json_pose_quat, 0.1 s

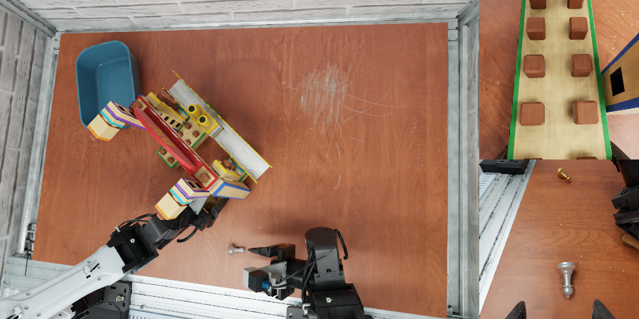R 136 -121 67, -4 89 -45, 100 3 -1, 51. L 288 -8 29, 53 -46 -72, -61 -79 6, 63. Camera 318 -181 696, 9 17 -98, 7 -98 -17
{"right": {"position": [0.136, -0.121, 0.067], "rotation": [0.378, -0.594, -0.612, -0.360], "gripper": 0.051}, "left": {"position": [0.288, -0.008, 0.029], "rotation": [0.145, 0.880, -0.288, 0.347], "gripper": 0.063}}

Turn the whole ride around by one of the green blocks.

{"right": {"rotation": [0.379, -0.594, -0.612, -0.360], "gripper": 0.052}, "left": {"position": [0.311, -0.012, 0.050], "rotation": [0.135, 0.870, -0.253, 0.402], "gripper": 0.022}}
